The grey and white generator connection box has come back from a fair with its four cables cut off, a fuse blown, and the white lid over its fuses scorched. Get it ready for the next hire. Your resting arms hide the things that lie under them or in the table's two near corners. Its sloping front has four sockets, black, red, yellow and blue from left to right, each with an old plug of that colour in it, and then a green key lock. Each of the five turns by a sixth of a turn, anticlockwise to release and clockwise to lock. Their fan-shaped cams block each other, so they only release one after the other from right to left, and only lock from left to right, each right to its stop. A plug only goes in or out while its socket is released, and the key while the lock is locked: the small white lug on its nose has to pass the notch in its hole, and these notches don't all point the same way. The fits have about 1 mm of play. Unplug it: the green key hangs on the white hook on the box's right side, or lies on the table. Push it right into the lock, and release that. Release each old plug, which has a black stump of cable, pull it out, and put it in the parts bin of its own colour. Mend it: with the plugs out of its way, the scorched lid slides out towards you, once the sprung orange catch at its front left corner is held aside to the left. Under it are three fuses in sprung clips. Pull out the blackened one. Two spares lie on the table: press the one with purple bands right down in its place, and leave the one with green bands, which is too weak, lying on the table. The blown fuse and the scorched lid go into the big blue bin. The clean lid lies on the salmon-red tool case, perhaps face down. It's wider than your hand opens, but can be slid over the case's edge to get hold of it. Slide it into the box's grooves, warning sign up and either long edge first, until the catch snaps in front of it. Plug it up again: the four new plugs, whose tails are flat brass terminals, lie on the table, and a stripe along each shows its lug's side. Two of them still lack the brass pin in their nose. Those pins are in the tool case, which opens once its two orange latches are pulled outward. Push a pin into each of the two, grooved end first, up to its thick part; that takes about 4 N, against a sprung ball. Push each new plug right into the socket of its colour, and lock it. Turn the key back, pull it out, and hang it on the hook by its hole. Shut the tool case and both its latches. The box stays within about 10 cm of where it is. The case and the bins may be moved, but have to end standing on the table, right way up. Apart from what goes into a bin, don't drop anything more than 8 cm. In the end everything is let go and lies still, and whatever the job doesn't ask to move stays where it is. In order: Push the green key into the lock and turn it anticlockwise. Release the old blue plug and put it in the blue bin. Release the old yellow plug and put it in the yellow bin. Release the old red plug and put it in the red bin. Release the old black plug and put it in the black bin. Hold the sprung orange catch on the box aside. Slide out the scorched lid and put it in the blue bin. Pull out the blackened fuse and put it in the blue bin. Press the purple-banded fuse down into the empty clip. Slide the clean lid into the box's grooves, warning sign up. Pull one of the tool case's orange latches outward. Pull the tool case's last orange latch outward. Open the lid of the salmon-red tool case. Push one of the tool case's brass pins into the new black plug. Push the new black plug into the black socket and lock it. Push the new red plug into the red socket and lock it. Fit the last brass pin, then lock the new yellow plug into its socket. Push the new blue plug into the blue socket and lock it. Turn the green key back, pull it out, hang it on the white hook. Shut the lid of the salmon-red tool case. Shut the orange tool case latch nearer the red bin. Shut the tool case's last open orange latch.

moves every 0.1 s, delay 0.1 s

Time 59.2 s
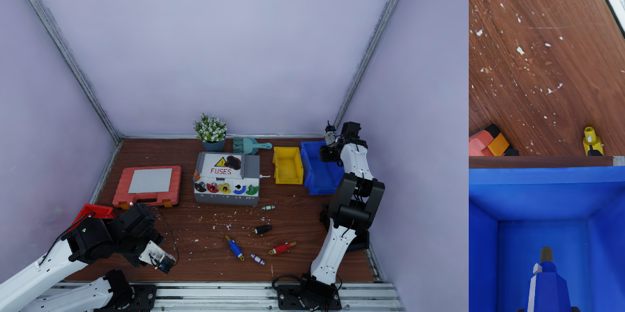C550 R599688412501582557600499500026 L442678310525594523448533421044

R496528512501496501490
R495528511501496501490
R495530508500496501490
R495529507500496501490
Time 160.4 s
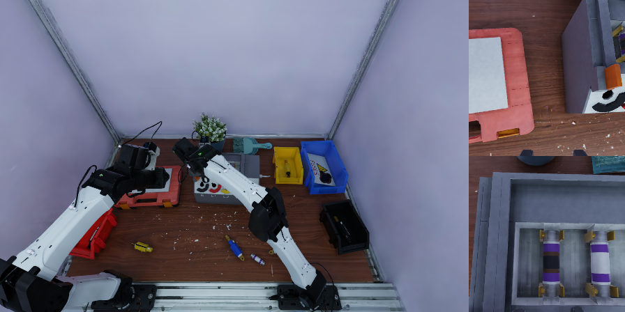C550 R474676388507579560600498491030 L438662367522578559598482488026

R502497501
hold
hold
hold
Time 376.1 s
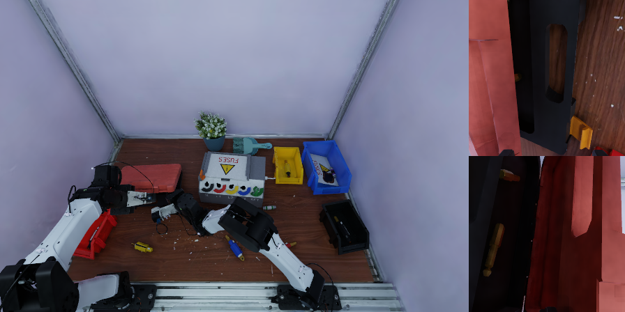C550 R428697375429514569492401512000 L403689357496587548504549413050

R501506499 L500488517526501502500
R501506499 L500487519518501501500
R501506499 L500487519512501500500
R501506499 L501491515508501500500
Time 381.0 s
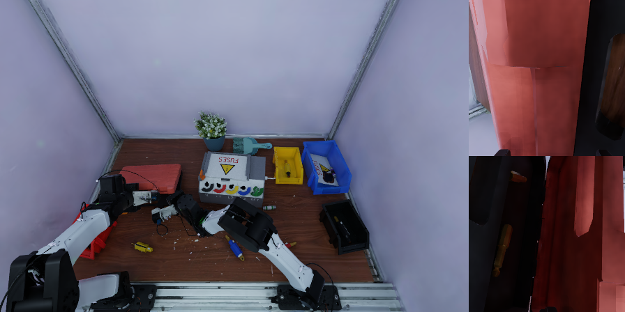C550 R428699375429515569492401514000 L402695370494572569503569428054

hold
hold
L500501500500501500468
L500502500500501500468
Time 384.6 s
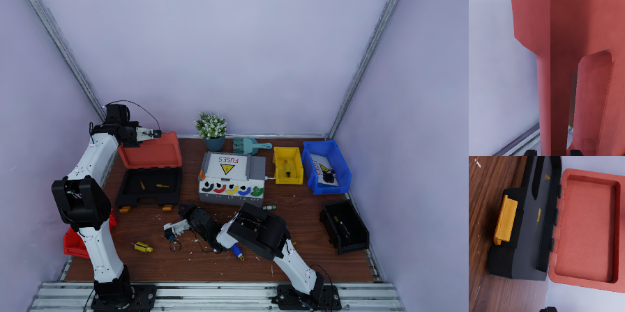C550 R442701360429520568487402515000 L399667424495572569501569428022

L501501498497499499500
L501501498497499499500
L501502498
L501502498
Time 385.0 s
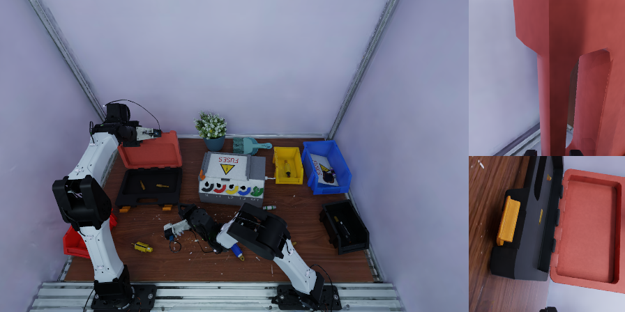C550 R442701360429520568487402516000 L399667425494573568501569427022

L501502498
L500502499
L500502499
L501502499
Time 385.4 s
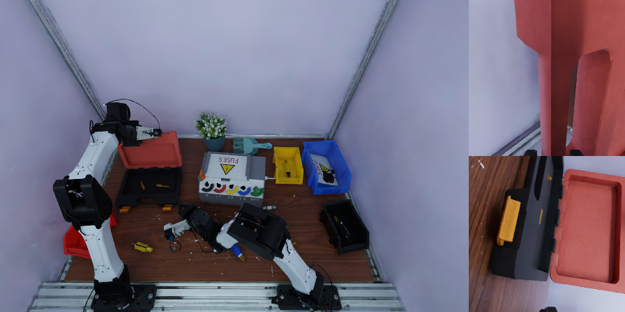C550 R442701360429520568487402516000 L399667425494574567502568426022

L500502499
L500502499
L500502499
L501502499
L501502499
L500502499
L500502499
L500502499
L501502499
L500502499
L500502499
L500502499
L500502499
L500502499
L500502499
L500500501500500500512
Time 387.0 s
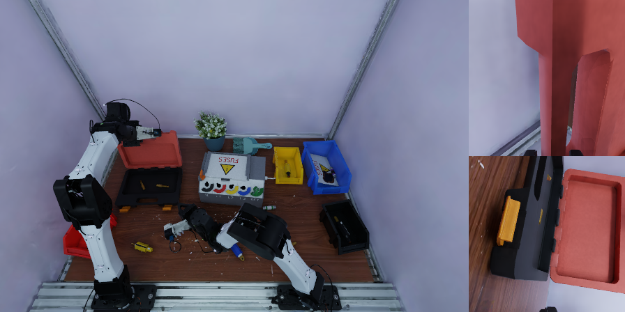C550 R442701360429520568487402516000 L399667425494574567502567426022

L500498503500501500512
L500495506500501500519
L500491509502500500513
L500488510503500500519
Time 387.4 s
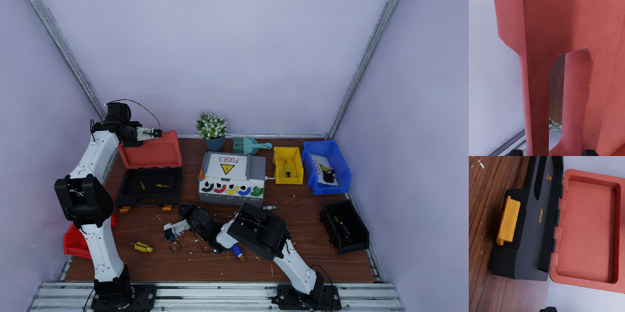C550 R442701360429520568487402516000 L399669424495576565502565424042

L499483510504500500512
L499482510505500500506
L499483509506500500500
L501472492505499499500
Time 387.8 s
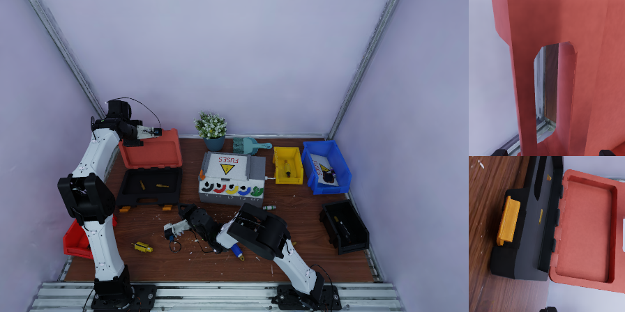C550 R442701360429520568487402516000 L399669425495577563502563423057

L503458477505497497500
L505459471505491492500
L506459470507485488500
L507467476508481486500
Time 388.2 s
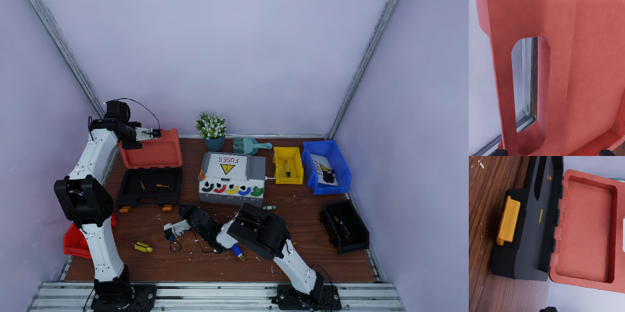C550 R442701360429520568487402516000 L400667419495580560509560420057

L507479482506479484500
L505486485505478484494
L503488486506477484494
L502485484506476485494
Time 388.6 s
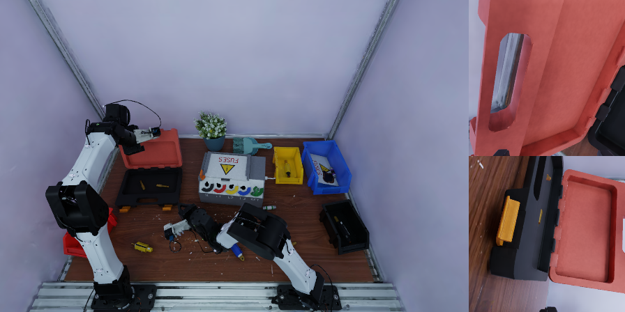C550 R442701360429520568487402516000 L403668411496583556532554422054

L503480485508476485500
L503478487510475486500
L503481486509475486500
L502483487509475486495
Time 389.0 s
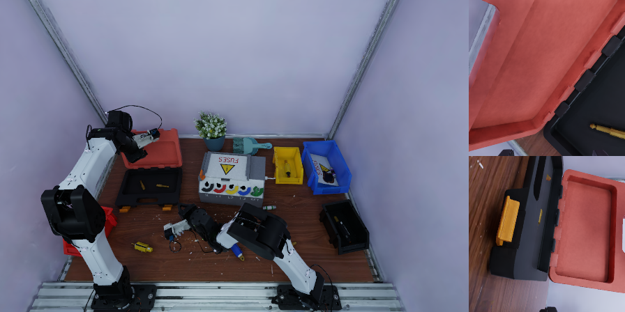C550 R442701360429520568487402516000 L404671403496586550556544430050

L501483489510474486495
L500484489510474487495
L501484489510474487500
L501484490511474488500
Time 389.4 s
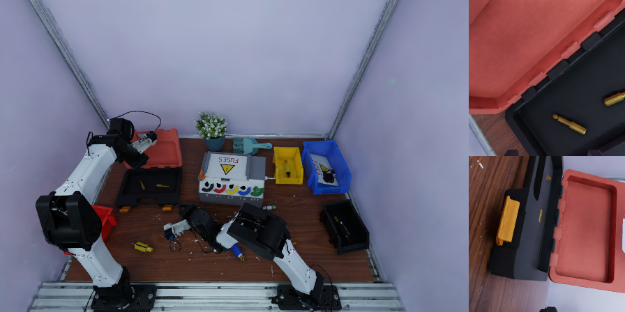C550 R442701360429520568487402516000 L406675396495589546576533444043

L501486489510474488500
L500487489510474488500
L500488489510473488500
L499489489510473489493
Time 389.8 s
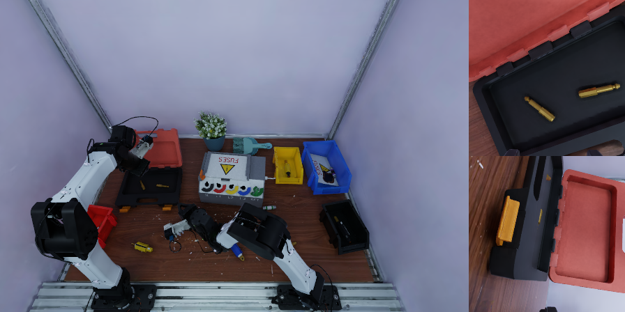C550 R442701360429520568487402516000 L407678388495590542591521464043

L500489489510473489493
L499489490511474490494
L498489493511477491500
L497488496511480493500
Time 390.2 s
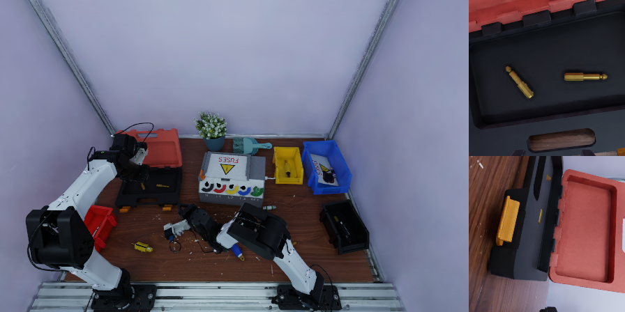C550 R442701360429520568487402516000 L408682380495592539599511487035

L497484504511486496500
L497484505511488498500
L497484506511490498500
L497485503510490498500
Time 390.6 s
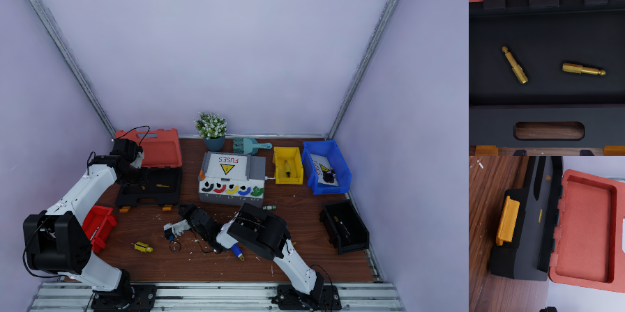C550 R442701360429520568487402516000 L408684377495592538600505502034

L496484503510490498500
L496484503510491499500
L497485503510491499500
L497485505510493500500
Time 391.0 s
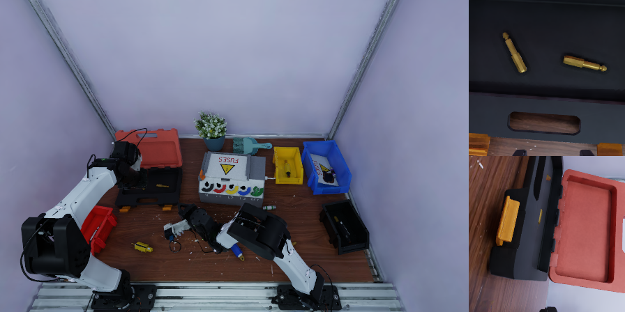C550 R442701360429520568487402516000 L408685375495593537599502510034

L496483508511495501500
L495482511511497502500
L495481511511498502500
L495481511510498502500
